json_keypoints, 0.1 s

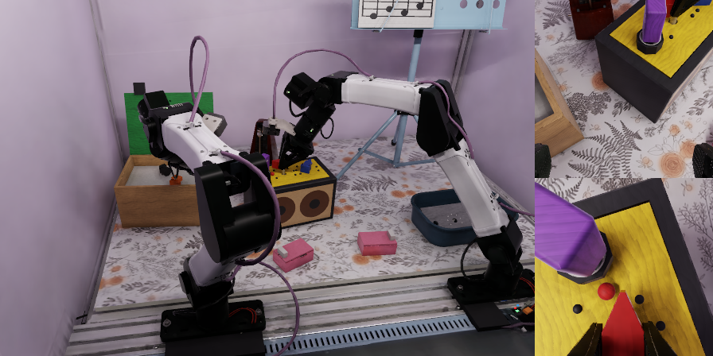R 360 102 159, 8 51 -86, 99 -13 1, 18. L 242 277 233, 62 -48 -62, -61 -79 1, 71. Camera -568 289 688, 84 -13 -52, -15 -99 1
{"right": {"points": [351.0, 40.5, 262.1, 341.5, 104.5, 159.2, 378.8, 99.6, 159.6]}, "left": {"points": [167.7, 334.7, 308.2, 213.7, 240.7, 233.8, 269.5, 313.1, 233.0]}}

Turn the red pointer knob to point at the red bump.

{"right": {"points": [345.5, 34.8, 266.5, 337.5, 98.1, 163.6, 369.8, 93.9, 163.7]}, "left": {"points": [167.7, 334.8, 308.1, 213.4, 240.4, 233.8, 269.8, 313.3, 233.0]}}
